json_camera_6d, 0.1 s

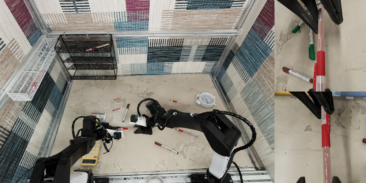R -6 215 861, -75 45 49, -4 -76 65, 32. L -110 213 857, 72 -4 69, 4 100 2, 12. Camera 880, -1 -63 -78
{"right": {"position": [-0.006, 0.215, 0.861], "rotation": [-0.663, -0.464, -0.588, -0.042, -0.761, 0.647], "gripper": 0.032}, "left": {"position": [-0.110, 0.213, 0.857], "rotation": [0.689, -0.016, -0.724, 0.043, 0.999, 0.019], "gripper": 0.012}}

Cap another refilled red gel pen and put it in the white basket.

{"right": {"position": [0.021, 0.202, 0.846], "rotation": [-0.663, -0.463, -0.588, -0.032, -0.768, 0.640], "gripper": 0.032}, "left": {"position": [-0.138, 0.210, 0.844], "rotation": [0.702, -0.036, -0.711, 0.065, 0.998, 0.014], "gripper": 0.000}}
